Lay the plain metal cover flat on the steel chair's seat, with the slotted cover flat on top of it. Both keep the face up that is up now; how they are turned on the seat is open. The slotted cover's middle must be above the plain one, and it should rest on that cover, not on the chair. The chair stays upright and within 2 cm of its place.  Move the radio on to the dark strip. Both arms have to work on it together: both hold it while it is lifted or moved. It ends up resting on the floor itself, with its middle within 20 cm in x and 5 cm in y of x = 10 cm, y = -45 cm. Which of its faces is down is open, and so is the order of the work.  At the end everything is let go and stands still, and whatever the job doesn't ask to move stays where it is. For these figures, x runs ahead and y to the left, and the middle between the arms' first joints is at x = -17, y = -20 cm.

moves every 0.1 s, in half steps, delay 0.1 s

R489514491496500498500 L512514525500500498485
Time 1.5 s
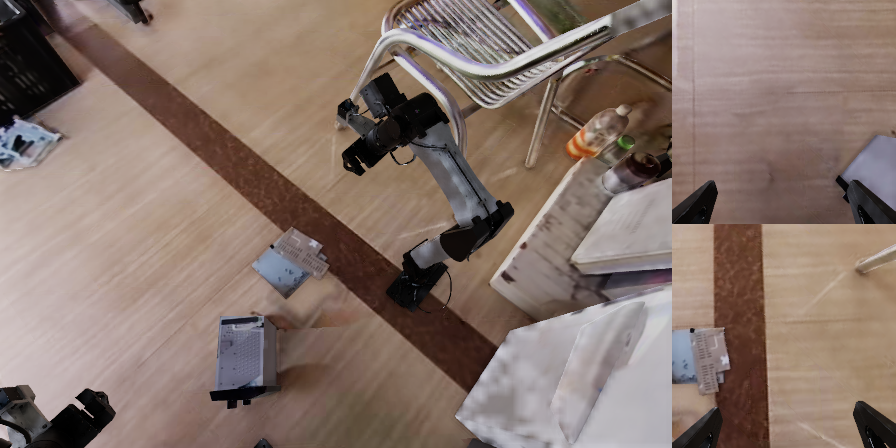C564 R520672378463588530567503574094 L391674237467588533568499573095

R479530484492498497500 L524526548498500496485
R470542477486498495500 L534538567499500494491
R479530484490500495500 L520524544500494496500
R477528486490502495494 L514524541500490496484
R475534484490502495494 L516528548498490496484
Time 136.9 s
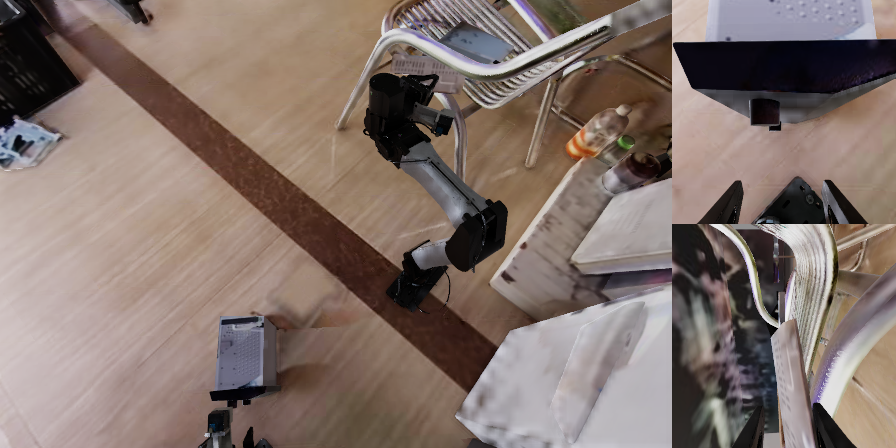C564 R562643410574501568500600498035 L453708229496581558600499508058

R495504506
R495504506
R495504506
R495504506
R498504504
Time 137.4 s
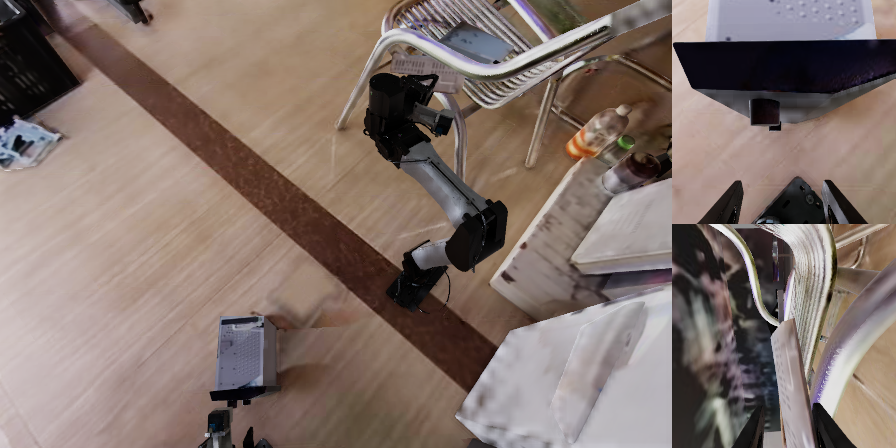C564 R562643410573501568499600499035 L453708229496581558600499508058

R498504504
R498504502
hold
hold
hold
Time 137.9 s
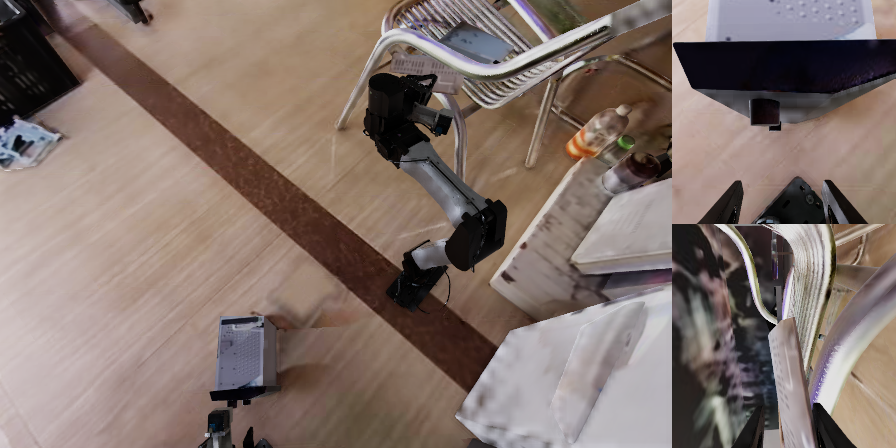C564 R561643411573501569499600498035 L453708229496581558600499508058

hold
R500498500
R500494500
R500492500500502498491
R500488500502502498491
R502488498502502498489
R502486498502502498493
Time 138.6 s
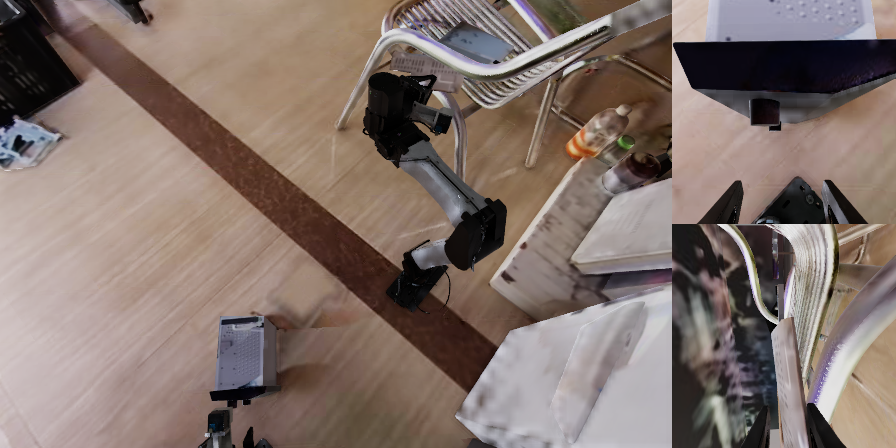C564 R561643411573501569500600498026 L453708229496581558600499508058

R502488496502502498490
R502488496502502498493
R502490496502502498491
R502492496502502498494
R502494496500502498493
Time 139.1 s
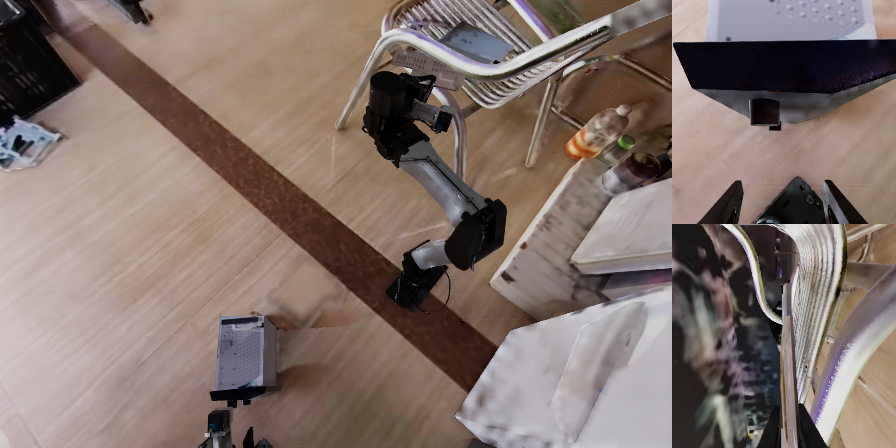C564 R561641411572500569501600499011 L453708229496581558600499508058

R502496496
R502498496500502500493
R502498496
R502498496
R502498496
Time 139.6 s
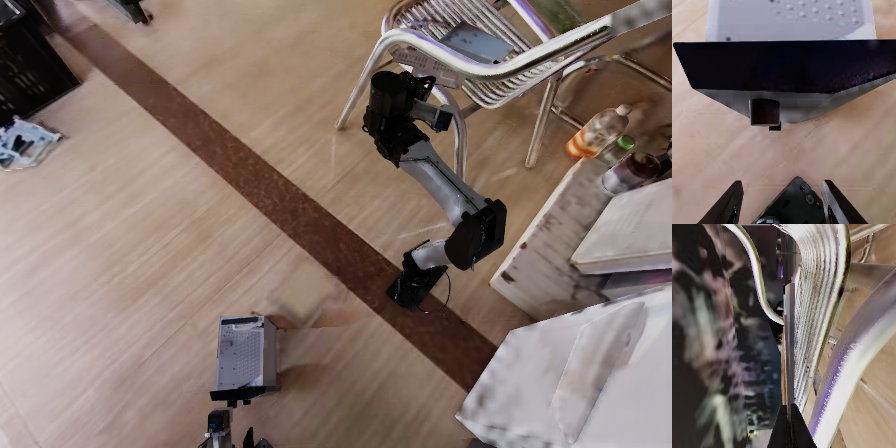C564 R561641411573500569501600499003 L453708229496581558600499508058

R502498496
R502498498
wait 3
R513500507
R523500516
R530502525
R533502533
R527504536
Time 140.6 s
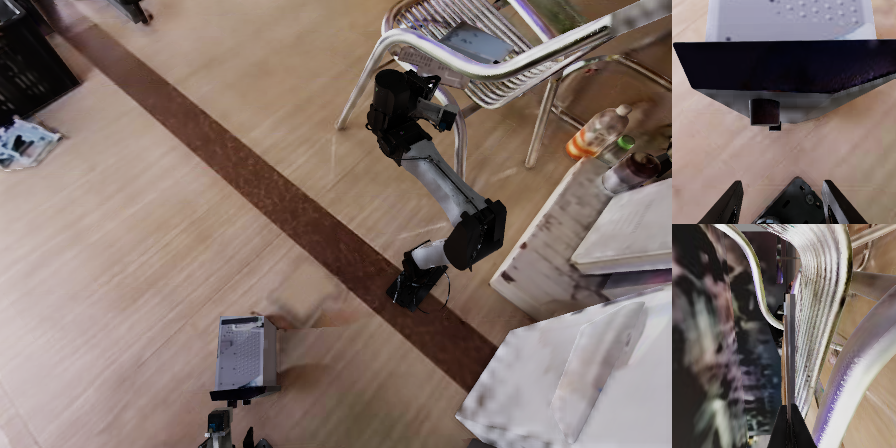C564 R565641412575500567501600499003 L453708229496581558600499508058

R523504538500496500497
R519502536
R519502536
R519502534
R519502532
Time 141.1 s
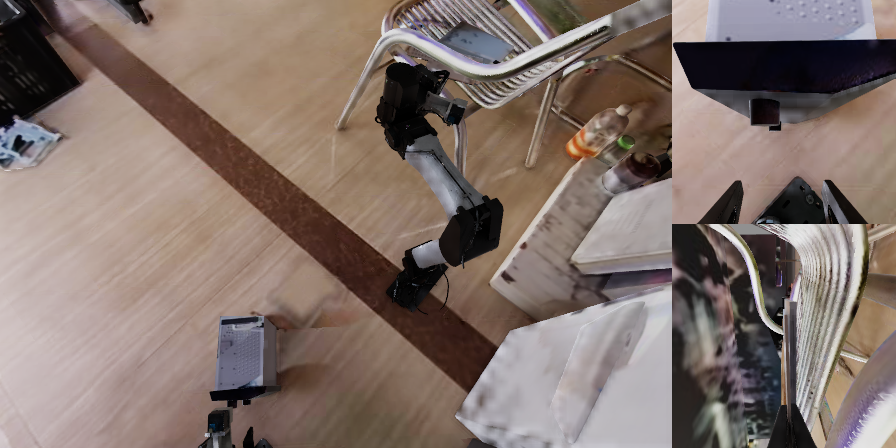C564 R570641417575500566501600499003 L453708229496581558600499508058

R512502527500494500497
R510502525500494498497
R510502525
R512502525
R514502525
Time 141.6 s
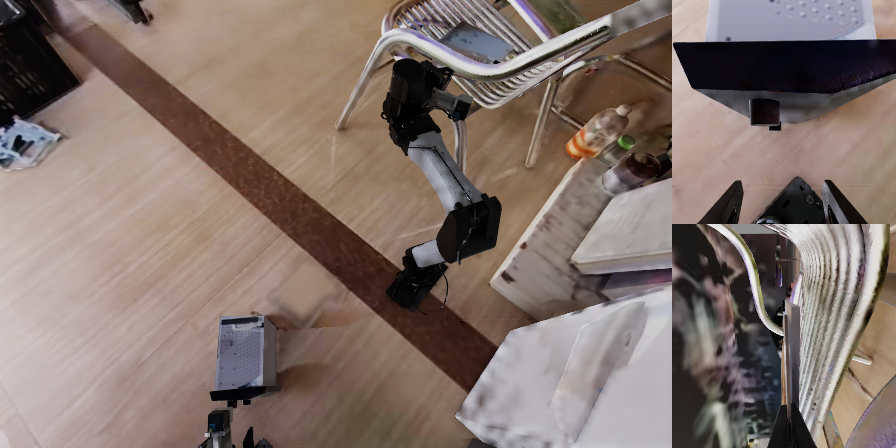C564 R574641420575500566501600500003 L453708229496581558600499508058

R514502525
R514502525
R510502521
R504502518
R501502514
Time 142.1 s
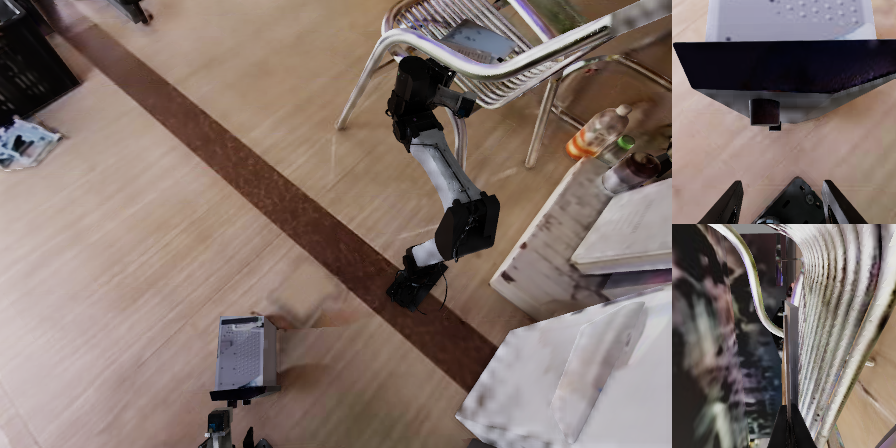C564 R576641422575500566501600500003 L453708229496581558600499508058

R501502514
R501502512
R501502512
R499502510
R499502508
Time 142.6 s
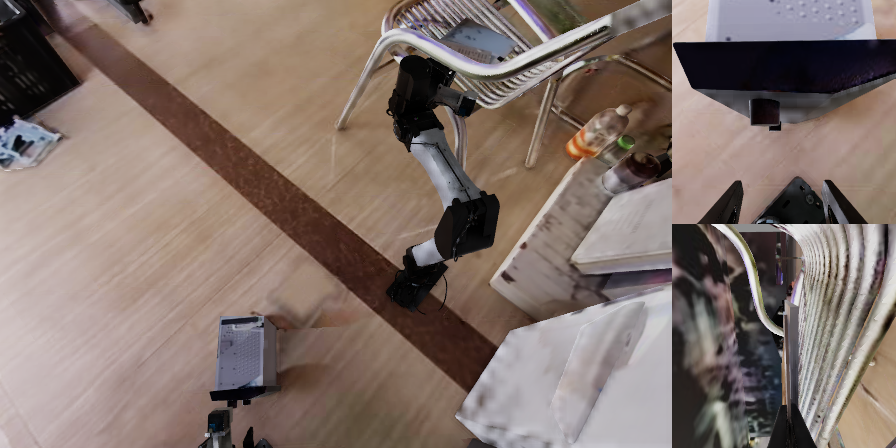C564 R576641423574499567501600500003 L453708229496581558600499508058

R497502506
hold
hold
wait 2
R500502500498502500514
R500502500498502500509
